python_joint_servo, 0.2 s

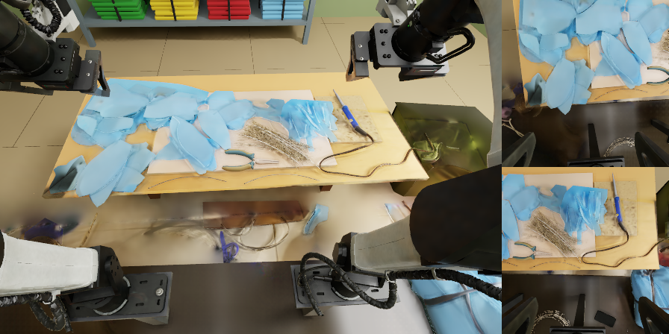R joints -12 77 99 -84 -6 -10, 275 -269 321, 46 1 -89, 0 -100 -1, 94. L joints 8 77 94 -83 5 11, 273 250 303, 42 -4 -91, -8 -100 0, 94. Camera -108 -19 586, 59 -5 -81, -6 -100 2
right.servo_j([-0.205, 1.344, 1.721, -1.474, -0.109, -0.183])
right.gripper.move(0.094)
left.servo_j([0.133, 1.336, 1.645, -1.452, 0.091, 0.188])
left.gripper.move(0.094)

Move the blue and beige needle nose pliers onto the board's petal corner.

left.servo_j([0.003, 1.330, 1.577, -1.390, 0.043, 0.212])
left.gripper.move(0.087)
